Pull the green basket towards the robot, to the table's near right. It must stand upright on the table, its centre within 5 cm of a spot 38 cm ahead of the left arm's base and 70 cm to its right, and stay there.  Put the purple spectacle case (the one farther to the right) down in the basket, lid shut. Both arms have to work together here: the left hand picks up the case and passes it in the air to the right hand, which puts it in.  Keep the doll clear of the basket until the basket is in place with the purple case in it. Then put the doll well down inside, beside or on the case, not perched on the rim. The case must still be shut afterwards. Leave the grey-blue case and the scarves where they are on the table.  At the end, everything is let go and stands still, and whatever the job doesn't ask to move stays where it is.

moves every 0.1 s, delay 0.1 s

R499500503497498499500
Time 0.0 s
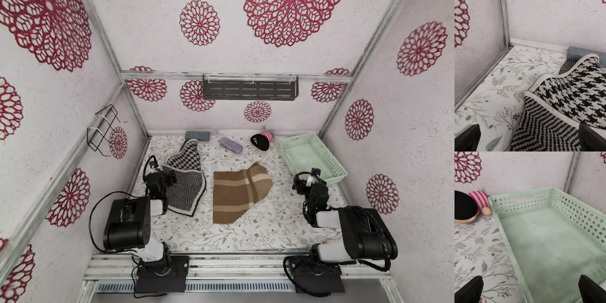C550 R605697376517526595598497483093 L423697382475535590596497528093

R498501505494497499500
R497500510490495498491
R496496513488493498491
R496497515484491497488
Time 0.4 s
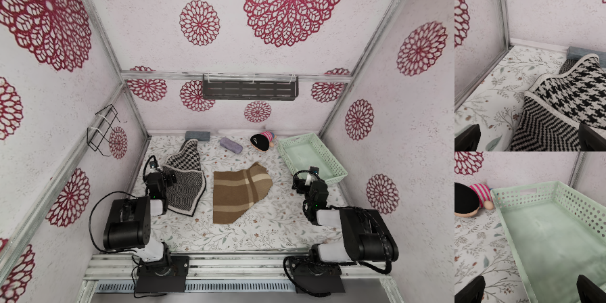C550 R604697378514533593599495487085 L423697382475535590596497528093

R496503514479489496493
R495509512476488496489
R494512510474487496492
R493517508472487496489
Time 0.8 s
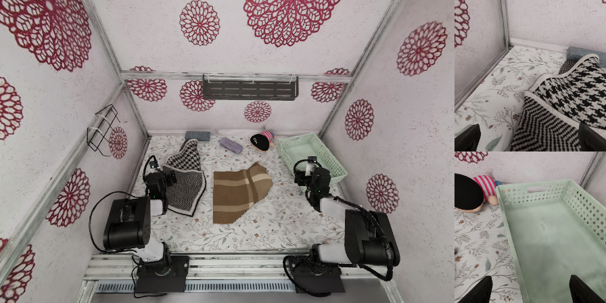C550 R603694384508545589599491496073 L423697382475535590596497528093

R493521507470487496493
R493520505471488496489
R495518502474489496492
R496516498478491497500
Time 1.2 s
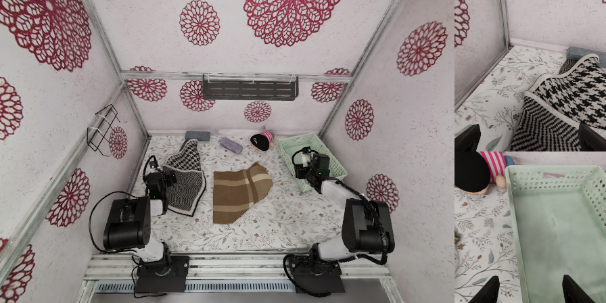C550 R601695391500566575598487512058 L423697382475535590596497528093

R496515496480492498493
R497513497482492498493
R497509499484493499500
R497507500485493499500
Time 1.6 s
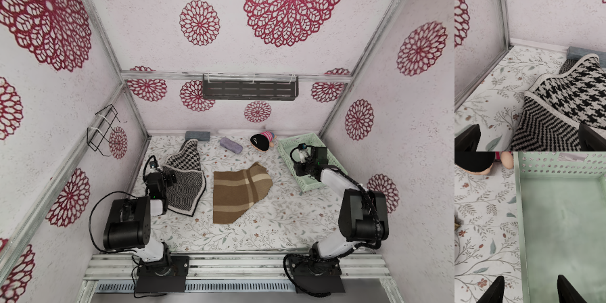C550 R601698393497577564597487521051 L423697382475535590596497528093

R497507499486493499500
R497506497489495499500
R498506494492497500500
R498505493495498500500
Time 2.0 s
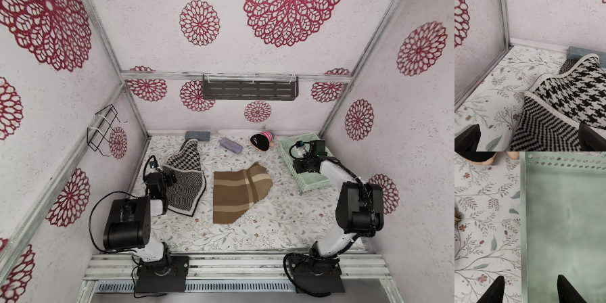C550 R600698394495582557596488526051 L423697382475535590596497528093

R498503496496498501500
R499502498497498501500
R499501499
hold
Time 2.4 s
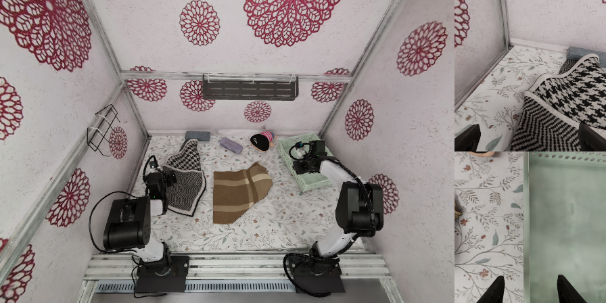C550 R600699392495584554596489527051 L423697382475535590596497528093

hold
hold
R500506500
R500510499
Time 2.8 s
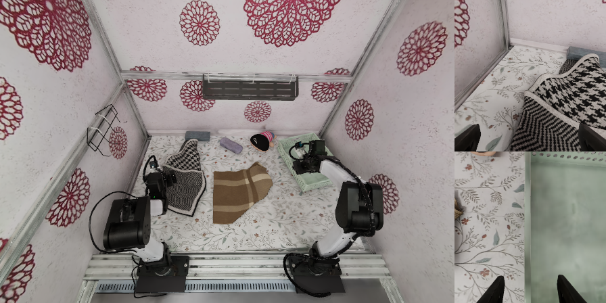C550 R600699393494584554595489528051 L423697382475535590596497528093

R501517498499500500487
R501521498500501500487
R501526498500501500482
R502527498500501500489
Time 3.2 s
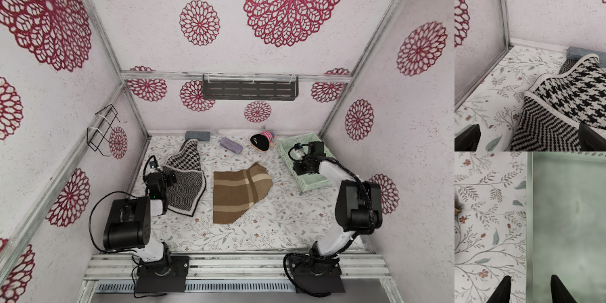C550 R600704392494585553595490528034 L423697382475535590596497528093

R502523500501501500494
R502519501
R502512501502501500471
R502507501502501500471
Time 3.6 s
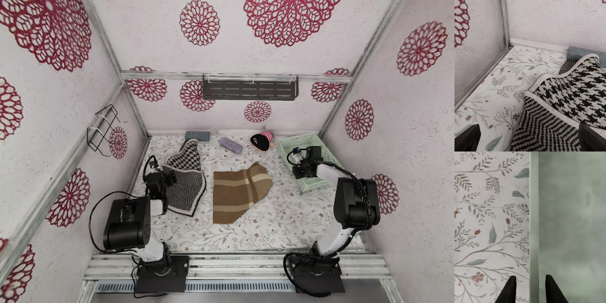C550 R600710392494585553595490528011 L423697382475535590596497528093

R502505500501500500489
R501505500501500500492
R501505499501501500492
R501504500501501500492
R500505494
R498505488
R495505478501502500492 L510501504500501501500
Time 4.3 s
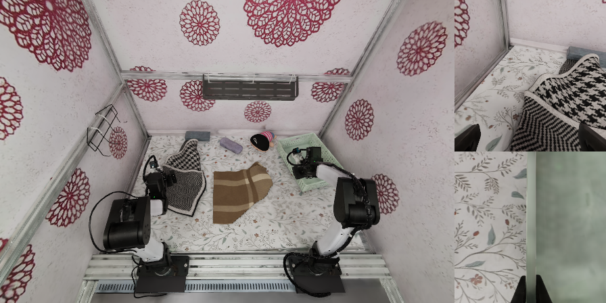C550 R600710392493584553595490528008 L423697382475535590596497528093

R493505469499503499492 L519501509499501502500
R492505461498505500492 L531502515499502503500
R490505459497506500492 L534501520499502504500
R493505464497506499492 L526498519500500504500
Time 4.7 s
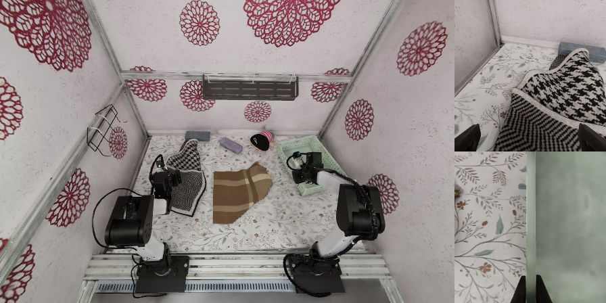C550 R597710384493583556596490526008 L433699385479536591598500522093

R494505467497507499492 L525498518500499504500
R496505468497508499492 L527498518499498504500
R495505465497509499492 L533500521499499505500
R498505471497508499492 L523500516499498504500
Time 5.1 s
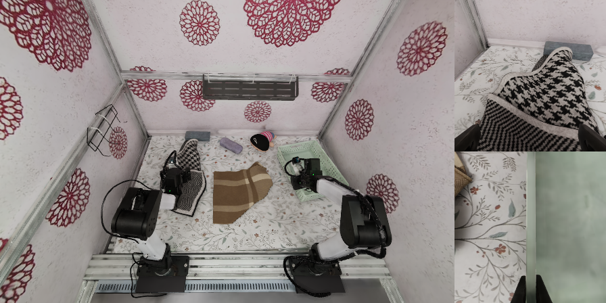C550 R594710377495583556597490523008 L443699390481536591598504519093

R499504472497509499492 L521501515499498504500
R499504471497509499492 L524502515498498504500
R497505466497510499492 L531501520499499505500
R499504471498508499492 L526502515499500504500
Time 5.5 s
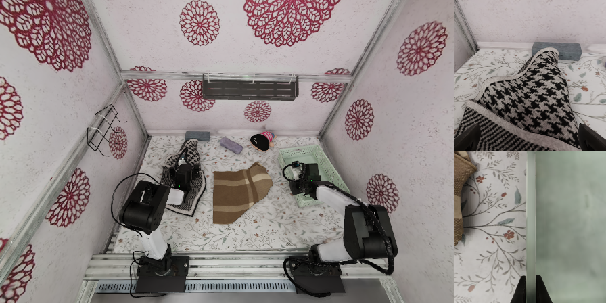C550 R592710370498583555598491518008 L452699395481536591598508517093

R501504474498508499492 L524503515498499504500
R502504475498509499492 L526503515498499505500
R500504473498509499492 L532502520498500505500
R501504478498508499492 L526503514498500504500
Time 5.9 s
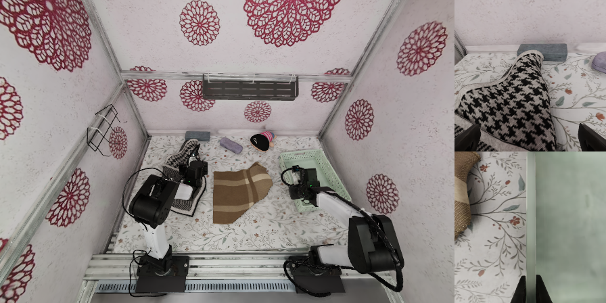C550 R590710364500583555599491514008 L463699400482536592598512515093

R503504480498507498492 L525504514497500505500
R503504482498507498492 L527505515497499505500
R503504480498507498492 L533505520497500506500
R504504483498506498492 L527505514498500505500
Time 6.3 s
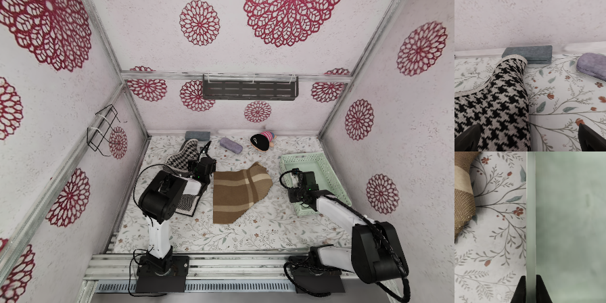C550 R589710360502584555599491511008 L473700406483536592598515512093

R505504487499505498522 L526506513497500505500
R506504490499505498522 L526507514497500506500
R506503491499504498517 L533506519497500507500
R504501493500503498500 L525506513497500506500
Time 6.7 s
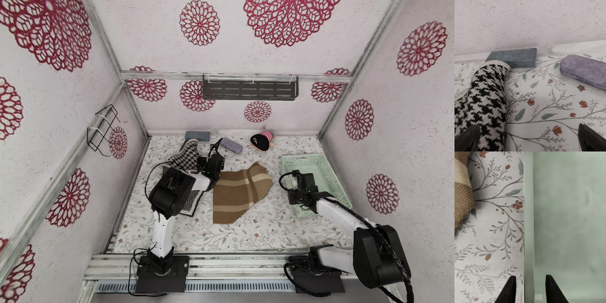C550 R589710358504584553599491508029 L485700412485537592598519509093

R504500494500503499515 L526507513497501507500
R504498494500503499515 L526508515496501507500
R503497495500502499509 L531508521496501508500
R503491495 L532509523496502509500
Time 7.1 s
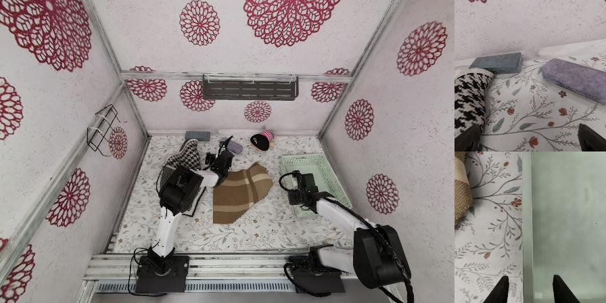C550 R589710357504585553599491508043 L494701416486537592597521506093

R502485497 L535511522496503509500
R501480498502502499500 L531512520495502509500
R500474500503502499508 L529513521495502510500
R499472499502502499508 L527513522495502511500
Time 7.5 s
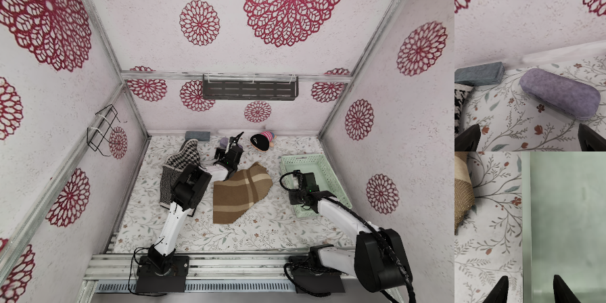C550 R589707356504585552599491508045 L506702424488538592597526502093

R500474498 L524513521495502510500
R501475497501503499508 L521514518495502510500
R502478495500503498508 L517515514495502509500
R501480495 L515514511495502509500
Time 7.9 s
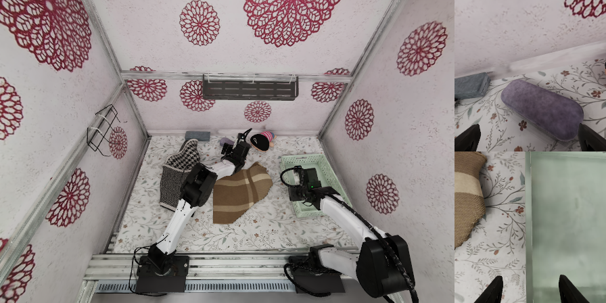C550 R588700357504585553599491508056 L515703432489539592595530499093

R501481496 L512513509496501508500
R502485496 L509512506496501507500
R503487496 L507511504497501506500
R503487496 L506510503497500506500
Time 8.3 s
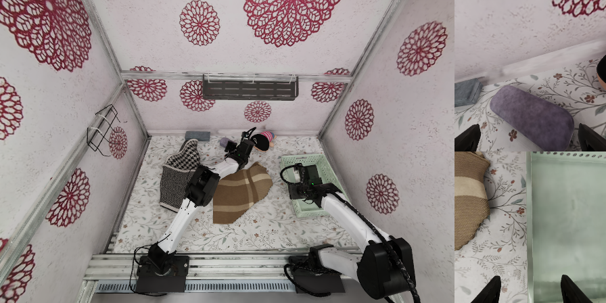C550 R588696357504585552599490508058 L519704435489540591594534497093

R502485497502502499500 L506509504497500505500
R502484498503502499500 L507509505498500505500
R501484499503502499500 L507510504498501505500
R501486499502502499500 L505510503498500505500
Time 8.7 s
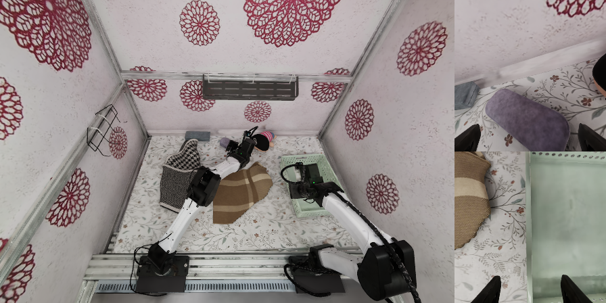C550 R588693356504585552599490508058 L522704437489540591593535495093

R502488499502502499500 L503510501498500505500
R502491499502502499500 L501509500498500504500
R503494498502502499500 L500508499498500504500
R502494498502502499500 L500507500499500503500
